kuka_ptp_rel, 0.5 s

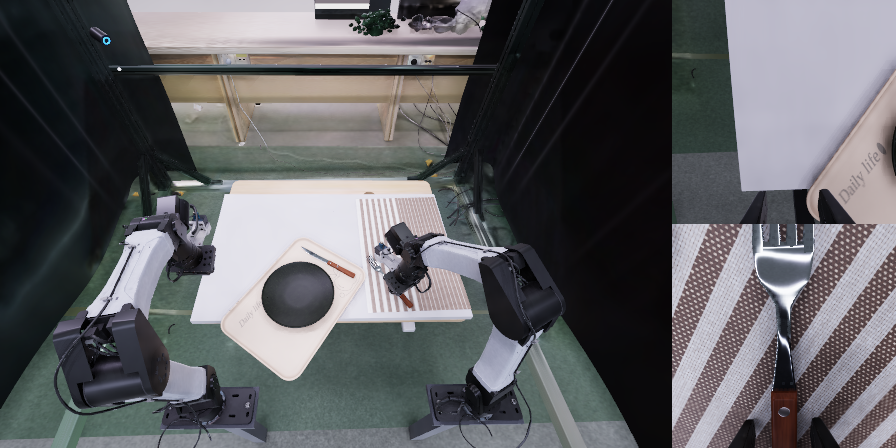R joints 25 103 61 -40 -1 -8, 299 -164 16, 11 8 -99, 54 -84 -1, 34. L joints 11 81 67 -62 3 11, 288 355 143, 25 -1 -97, -1 -100 1, 32. Camera -129 33 825, 64 -2 -77, -1 -100 1

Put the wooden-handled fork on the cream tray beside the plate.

R: PTP_REL {A1 0.03, A2 -0.41, A3 0.54, A4 -1.02, A5 0.25, A6 -0.01}
R: GRIP(0.0)
L: GRIP(32.0)
